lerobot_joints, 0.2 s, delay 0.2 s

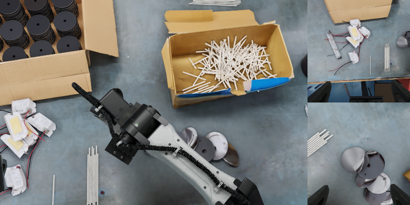R joints 45 140 137 -73 2 -10, 374 64 106, 19 14 -97, 82 -57 8, 94. L joints 13 77 97 -85 6 12, 268 355 311, 44 -1 -90, 1 -100 2, 94. Camera 119 14 1071, 33 -1 -94, -4 -100 0
{"right_j1.pos": 45.5, "right_j2.pos": 140.4, "right_j3.pos": 136.8, "right_j4.pos": -72.9, "right_j5.pos": 2.5, "right_j6.pos": -10.5, "right_grip.pos": 100, "left_j1.pos": 13.3, "left_j2.pos": 76.6, "left_j3.pos": 97.2, "left_j4.pos": -85.0, "left_j5.pos": 6.5, "left_j6.pos": 11.5, "left_grip.pos": 100}

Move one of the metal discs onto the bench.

{"right_j1.pos": 46.4, "right_j2.pos": 151.3, "right_j3.pos": 142.1, "right_j4.pos": -72.0, "right_j5.pos": 2.5, "right_j6.pos": -17.3, "right_grip.pos": 100, "left_j1.pos": 13.3, "left_j2.pos": 76.6, "left_j3.pos": 97.2, "left_j4.pos": -85.0, "left_j5.pos": 6.5, "left_j6.pos": 11.5, "left_grip.pos": 100}
